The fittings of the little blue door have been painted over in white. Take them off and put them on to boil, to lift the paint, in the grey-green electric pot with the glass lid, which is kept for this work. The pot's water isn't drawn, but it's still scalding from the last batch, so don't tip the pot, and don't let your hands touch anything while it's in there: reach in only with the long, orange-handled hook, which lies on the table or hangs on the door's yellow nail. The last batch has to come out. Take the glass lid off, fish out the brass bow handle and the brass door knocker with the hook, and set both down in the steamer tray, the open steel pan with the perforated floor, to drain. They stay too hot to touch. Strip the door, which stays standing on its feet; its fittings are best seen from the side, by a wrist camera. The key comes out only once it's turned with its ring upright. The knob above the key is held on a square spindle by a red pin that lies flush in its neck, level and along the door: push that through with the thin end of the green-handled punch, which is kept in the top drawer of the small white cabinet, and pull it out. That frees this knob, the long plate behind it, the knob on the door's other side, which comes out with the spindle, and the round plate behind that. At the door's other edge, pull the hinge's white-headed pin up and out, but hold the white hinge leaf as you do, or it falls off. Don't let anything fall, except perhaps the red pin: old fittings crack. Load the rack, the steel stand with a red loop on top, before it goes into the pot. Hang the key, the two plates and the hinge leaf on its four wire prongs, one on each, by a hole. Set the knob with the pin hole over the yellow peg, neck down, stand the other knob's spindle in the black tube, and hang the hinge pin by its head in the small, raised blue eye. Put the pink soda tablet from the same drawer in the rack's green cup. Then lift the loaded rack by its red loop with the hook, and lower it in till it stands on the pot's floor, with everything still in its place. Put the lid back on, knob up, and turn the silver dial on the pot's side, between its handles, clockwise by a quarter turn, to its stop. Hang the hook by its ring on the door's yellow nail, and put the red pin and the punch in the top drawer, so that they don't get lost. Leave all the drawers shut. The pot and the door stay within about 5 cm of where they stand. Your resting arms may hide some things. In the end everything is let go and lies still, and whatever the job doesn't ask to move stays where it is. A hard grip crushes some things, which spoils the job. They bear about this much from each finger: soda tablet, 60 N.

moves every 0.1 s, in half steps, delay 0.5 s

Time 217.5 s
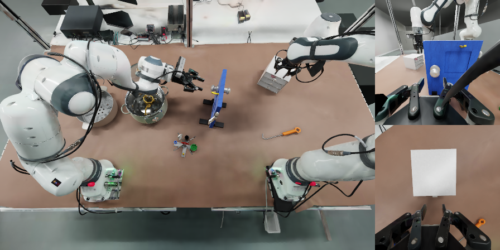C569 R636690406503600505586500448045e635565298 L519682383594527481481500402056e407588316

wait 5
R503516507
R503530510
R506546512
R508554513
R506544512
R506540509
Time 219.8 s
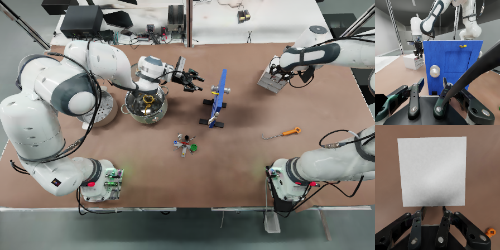C569 R637705408503600504586500448045e635570309 L519682383594527481481500402056e407588316

hold
hold
R501498498500500500460
R501498498500500500460
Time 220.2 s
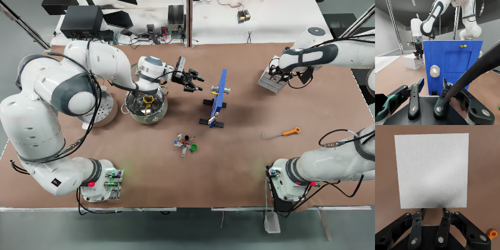C569 R638707408503600504586500448045e635571310 L519682383594527481481500402056e407588316

R501498498500500500460
R501498498500500500474
R500500497500500500480
R500500497500500500480
R500498497500500500480
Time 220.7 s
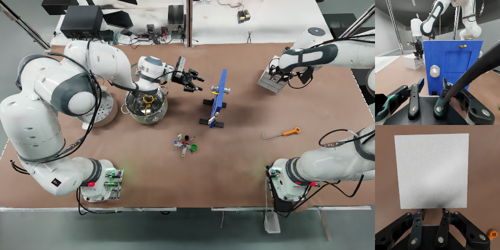C569 R638707409503600504586500448034e635571310 L519682383594527481481500402056e407588316

hold
hold
hold
hold
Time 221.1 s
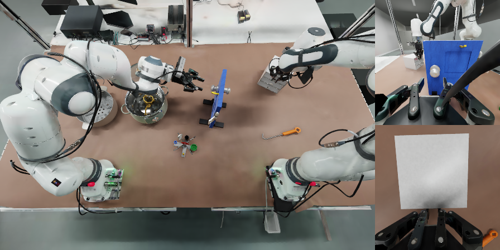C569 R638707409503600505586500448021e635570310 L519682383594527481481500402056e407588316

R493500485
R486500475
R476500455
R463500436
R453498419
R448498408
R446498404
R450498409
R460498426
R465498435
R472498443
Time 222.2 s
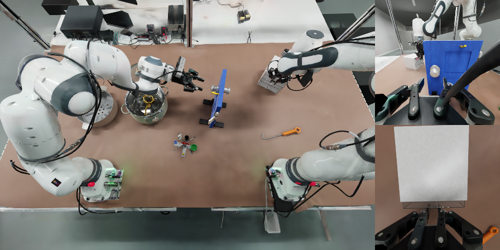C569 R634707404503600505585500448021e635569307 L519682383594527481481500402056e407588316

R476498448
R476498451
R478498455
R482498457
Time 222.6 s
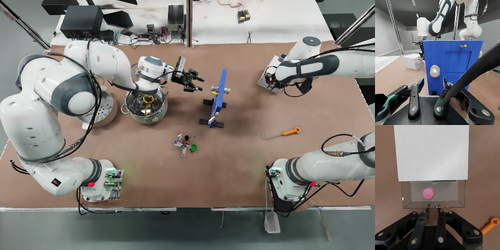C569 R628707394503600505585500448021e633566300 L519682383594527481481500402056e407588316

R485498462
R484498464
R485498462
R484498461
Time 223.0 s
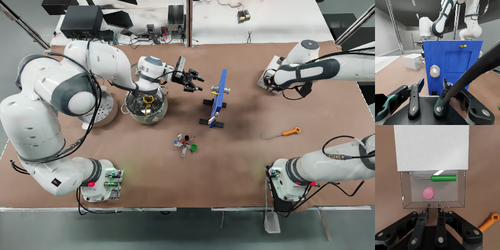C569 R626707390503600505585500448021e633565297 L519682383594527481481500402056e407588316

R486498465
R489498470
R492498474
R492498477
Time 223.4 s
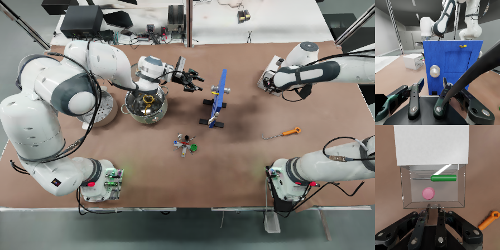C569 R624707388503600505585500448021e633564296 L519682383594527481481500402056e407588316

R494498478
R494498478
R494498478
R494498478
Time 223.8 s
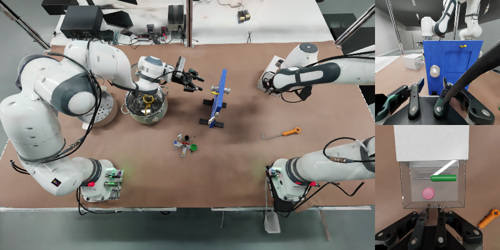C569 R623707386503600505585500448021e633564294 L519682383594527481481500402056e407588316

R494498478
R494498478
R497498483
R500498490
R502498497
R503498500
R503498500
R503498500
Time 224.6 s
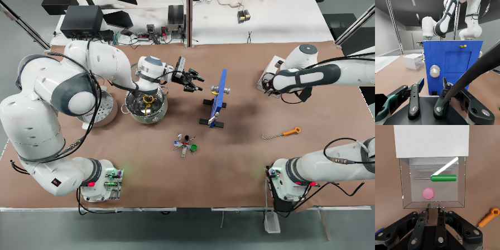C569 R622707384503600505586500449021e632563293 L519682383594527481481500402056e407588316

R503498500
R503498500
R503498500
R503498500
R503498500
R503498500
R503498500
R503498500
R503498500
R503498500500500500516
R503498500500500500516
R503498500500500500516
R502496501500500500507
R499496504
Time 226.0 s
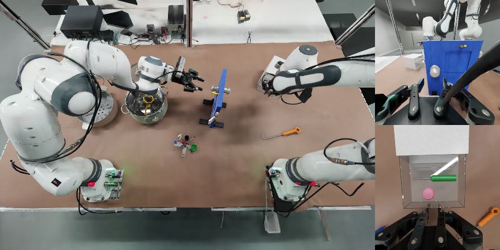C569 R622707383503600505586500449021e632563293 L519682383594527481481500402056e407588316

R499496504
R498498503
R498498503
R498498503
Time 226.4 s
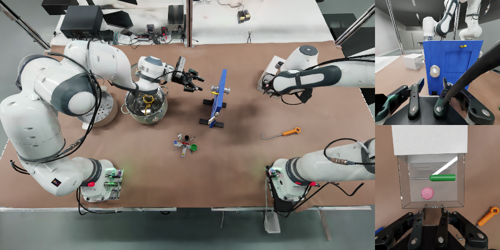C569 R622707382503600504586500448037e633563292 L519682383594527481481500402056e407588316

R498498503
R498498503
R498482503
R498468503
R501438506
R503414510496498502500
R508398523495498504495
R513392537493498507495
R513412539493496507494
R512434538493496507500
R504468528494496508500
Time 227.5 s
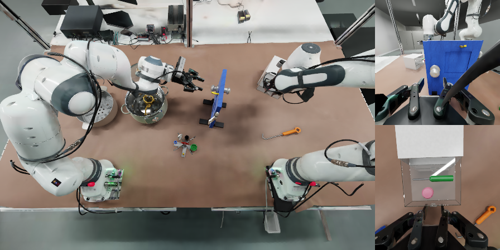C569 R623702382504600504585499448037e633562289 L519682383594527481481500402056e407588316

R498490520495496506500
R495502514496496505500
R492506511496496505500
R492506511496496505500
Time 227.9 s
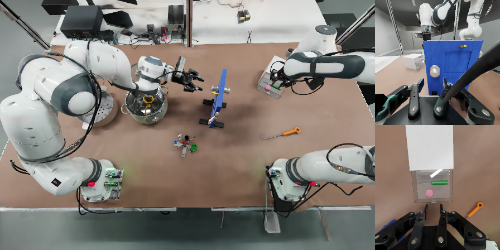C569 R626687386503600502585499447031e634560281 L519682383594527481481500402056e407588316

R492506511496496505500
R492506511496496505500
R491506513496496505500
R493506513
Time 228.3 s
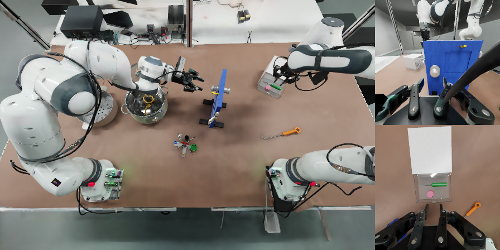C569 R627683387502600501585499447030e634560281 L519682383594527481481500402056e407588316

R495508514
R498510513
R498510513
R498510513
R498510513
R498510513
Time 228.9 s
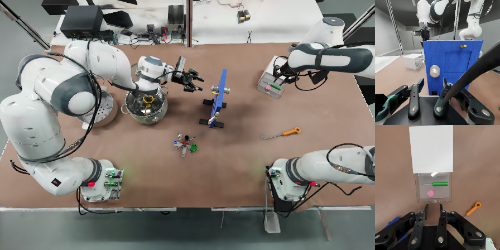C569 R626683387501600501585500448030e634560281 L519682383594527481481500402056e407588316

R499510512
R499510512
R500508507
R499506504
R499502504
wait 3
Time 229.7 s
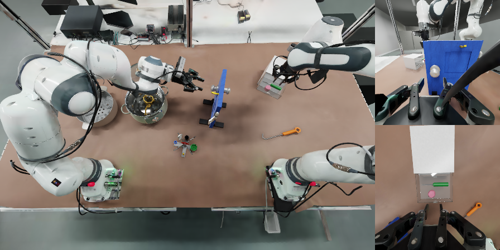C569 R626684388500600500586500448030e634561282 L519682383594527481481500402056e407588316

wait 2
R502504501500494500500
R503504502500488500500
R508506503500478500500
R511506505500470500500
R514508508500462500500
R516508512500454500500
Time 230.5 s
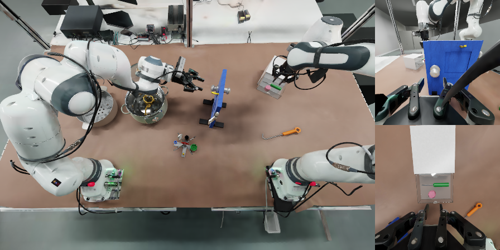C569 R626684389500600500586500449030e634561283 L519682383594527481481500402056e407588316

R518510513501452498500
R518510513503450500500
R518510513503448500500
R518510513503448500500
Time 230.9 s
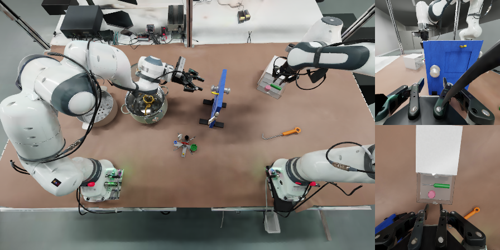C569 R627685389500600499591500460030e634561284 L519682383594527481481500402056e407588316

R518510516503448500500
R518510516504448498500
R517512517504448498500
R519512518506446499500
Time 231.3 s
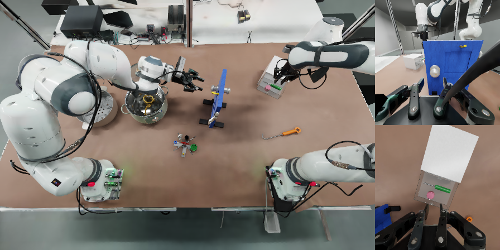C569 R629686390499600498599500484030e635561286 L519682383594527481481500402056e407588316

R520512517506446499500
R522512518504446498500
R520510517504448498500
R519510518504448498500
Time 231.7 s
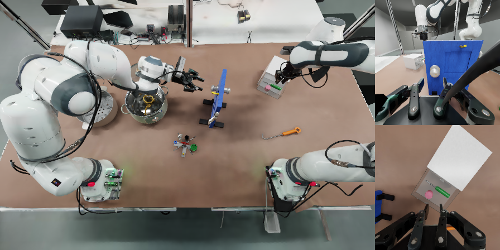C569 R632687391499600498599501512030e635562288 L519682383594527481481500402056e407588316

R519510518506448499500
R520512517506448499500
R520512517504448498500
R520512517504448498500
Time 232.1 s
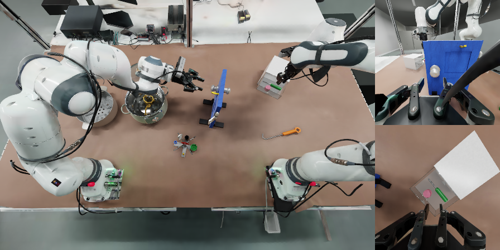C569 R635689392499600498592502540030e635562289 L519682383594527481481500402056e407588316

R517510517504452498500
R517510517507454497500
R514508515507464497500
R511506513505472496500
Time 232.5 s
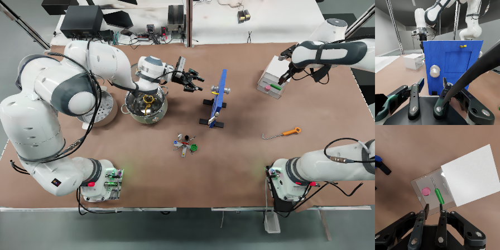C569 R637690393499600498577502564030e636563291 L519682383594527481481500402056e407588316

R507504510504484498500
R504502508504490498500
R504500508504496498500
R503500507
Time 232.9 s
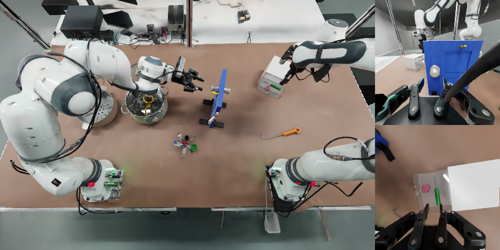C569 R640691394499600498559502581030e636563293 L519682383594527481481500402056e407588316

R503500507
R503502507
R503502507
R504502505
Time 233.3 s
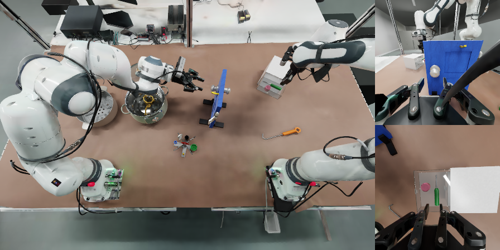C569 R641692395499600498552502586030e636563294 L519682383594527481481500402056e407588316

R504502505
R504502505
R502502504
R502502504
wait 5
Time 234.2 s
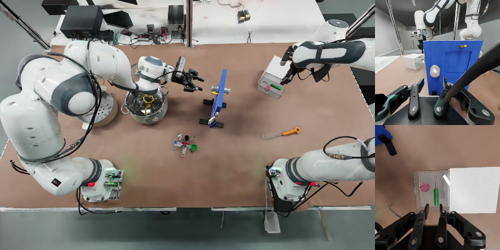C569 R641692395499600499551502586030e636563294 L519682383594527481481500402056e407588316

hold
R502500497
R502500497
hold
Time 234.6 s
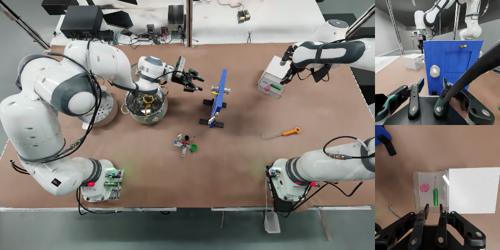C569 R641692396499600499551501586030e636563294 L519682383594527481481500402056e407588316

hold
R501514498
R501526498
R501544498
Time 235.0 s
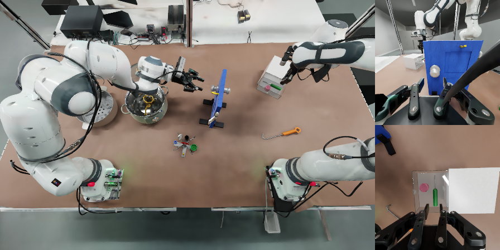C569 R641692396499600500551501586030e636563294 L519682383594527481481500402056e407588316

R502552501
R502544501
R500538503
R500532503
R500526503
